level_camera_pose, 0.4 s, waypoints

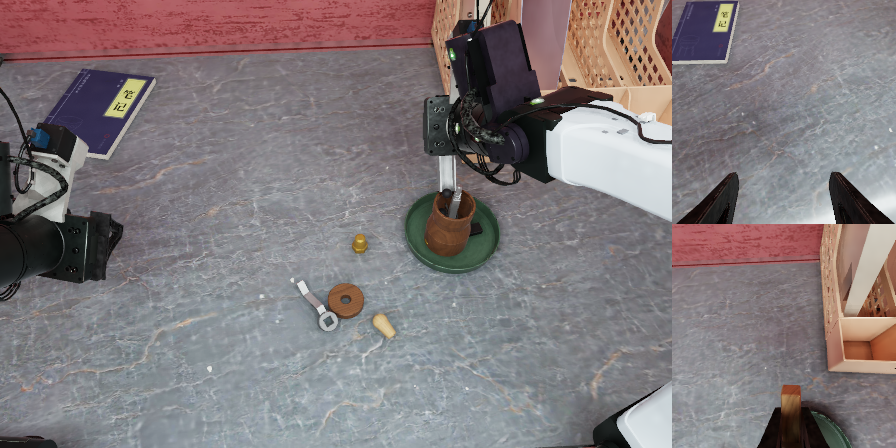R 141 554 534, -13 68 72, 99 6 12, 12. L -275 550 368, 14 72 67, 98 0 -20, 64. Camera 714, 0 83 56, 100 0 0
R535638384487568572599506512012 L431637342514572567598500480064

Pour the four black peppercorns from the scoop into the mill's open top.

R535638384487568572599507511000 L431637342514572567598500480063
